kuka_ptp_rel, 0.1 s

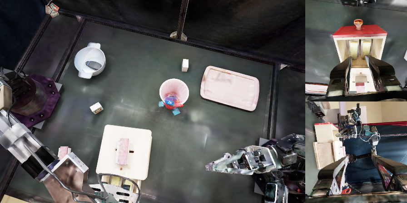R joints -19 -35 77 -62 -61 -50, -73 -185 225, -50 87 -1, 0 1 100, 58. L joints -28 26 -13 6 76 54, -194 31 111, 6 -7 -100, -14 99 -8, 30. Camera -116 -45 723, 32 9 -94, 27 -96 0

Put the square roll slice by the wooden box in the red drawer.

R: GRIP(57.7)
L: PTP_REL {A1 1.60, A2 -3.64, A3 2.31, A4 -1.49, A5 1.17, A6 -0.20}
L: GRIP(53.2)
